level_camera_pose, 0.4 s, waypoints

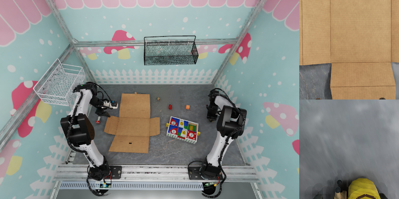R 473 864 457, 24 97 -7, -37 2 -93, 57. L -279 730 432, 42 91 -2, -6 1 -100, 57. Camera 881, -1 80 59, 100 1 0
R618716364524597493463502407057 L430682358542591498494501400057

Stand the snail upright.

R616707362521597489464497407058 L430682358542591498494501400056
